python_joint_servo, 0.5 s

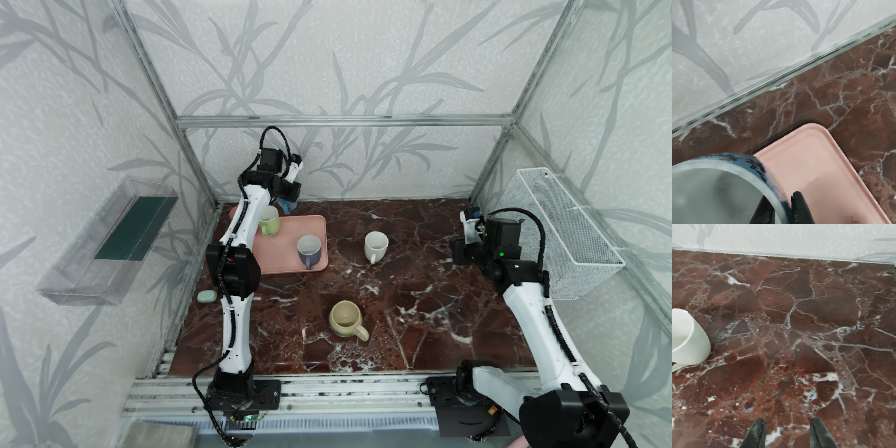R joints -3 62 59 -35 -7 -6, 332 -304 243, 77 7 -64, 10 -100 0, 23. L joints -8 132 138 -54 10 15, 582 187 222, 61 -29 -74, -46 -89 -4, 10. Camera -128 51 889, 64 -1 -77, -2 -100 0
right.servo_j([-0.057, 1.081, 1.021, -0.617, -0.116, -0.105])
right.gripper.move(0.023)
left.servo_j([-0.135, 2.299, 2.406, -0.942, 0.169, 0.260])
left.gripper.move(0.010)

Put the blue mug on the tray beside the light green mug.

right.gripper.move(0.024)
left.servo_j([-0.142, 2.300, 2.190, -0.808, 0.162, 0.258])
left.gripper.move(0.000)
